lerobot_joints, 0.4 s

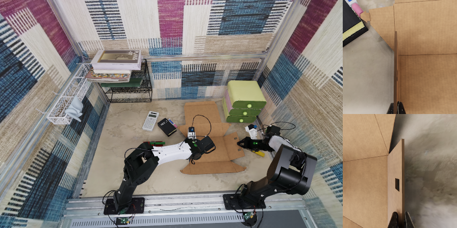R joints -31 88 47 -37 -41 -18, 293 -359 69, 46 47 -75, -1 -84 -54, 8. L joints -63 118 87 -39 -37 -56, 294 -55 81, 64 3 -77, 0 -100 -4, 2. Camera -109 46 883, 63 0 -78, -3 -100 -3
{"right_j1.pos": -31.4, "right_j2.pos": 87.6, "right_j3.pos": 47.2, "right_j4.pos": -37.0, "right_j5.pos": -40.6, "right_j6.pos": -18.2, "right_grip.pos": 8, "left_j1.pos": -63.3, "left_j2.pos": 117.9, "left_j3.pos": 87.1, "left_j4.pos": -39.3, "left_j5.pos": -37.0, "left_j6.pos": -55.6, "left_grip.pos": 3}

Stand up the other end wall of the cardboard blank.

{"right_j1.pos": -31.1, "right_j2.pos": 88.3, "right_j3.pos": 46.7, "right_j4.pos": -37.1, "right_j5.pos": -43.1, "right_j6.pos": -17.7, "right_grip.pos": 0, "left_j1.pos": -63.3, "left_j2.pos": 118.0, "left_j3.pos": 87.1, "left_j4.pos": -38.7, "left_j5.pos": -36.6, "left_j6.pos": -55.8, "left_grip.pos": 0}
